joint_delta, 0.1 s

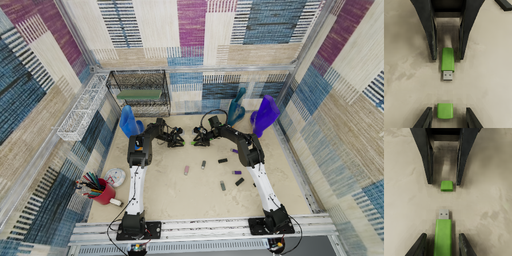R joints 21 150 120 -31 -51 -56, 487 24 13, -2 83 -56, 100 1 -2, 35. L joints -7 147 115 -49 56 79, 487 112 15, -2 -83 -55, -100 0 3, 35. Camera -120 53 896, 64 -1 -77, -3 -100 -1

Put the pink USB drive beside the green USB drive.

R483427476431492476501 L502421461507497455501
